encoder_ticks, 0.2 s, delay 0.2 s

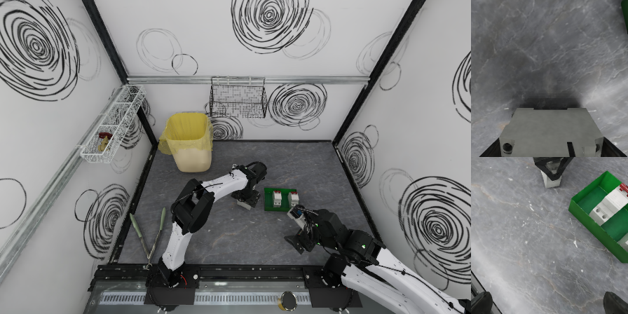R joints 45 31 33 -51 0 0, 136 -165 141, 46 47 -76, 71 -70 0, 90. L joints -44 121 93 -57 -4 -17, 308 15 50, 11 -3 -99, -47 -88 -3, 72. Camera -130 64 888, 65 0 -76, 0 -100 0
2562,2403,2428,1465,2045,2050,90,1546,3420,3112,1395,2006,1858,72

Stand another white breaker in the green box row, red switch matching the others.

2562,2403,2428,1465,2045,2050,90,1537,3393,3217,1333,2044,2112,31
